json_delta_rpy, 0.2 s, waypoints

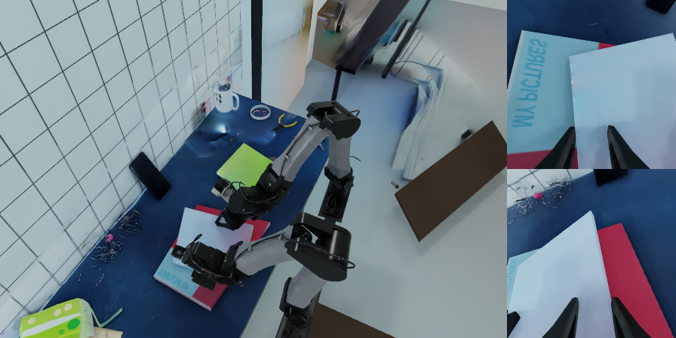R 311 49 70, 72 10 -69, -15 -94 -30, 37. L 304 205 48, 56 -31 -77, -6 -94 34, 37. Camera -33 633 1050, 25 -62 -74, -93 -37 0

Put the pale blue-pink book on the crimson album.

{"right": {"position": {"x": -4.2, "y": 39.0, "z": 2.8}, "rotation": {"roll": 8.3, "pitch": -1.6, "yaw": -1.8}, "grip": 0.39}, "left": {"position": {"x": -1.2, "y": -28.3, "z": 13.4}, "rotation": {"roll": -4.4, "pitch": -1.1, "yaw": -7.7}, "grip": 0.39}}
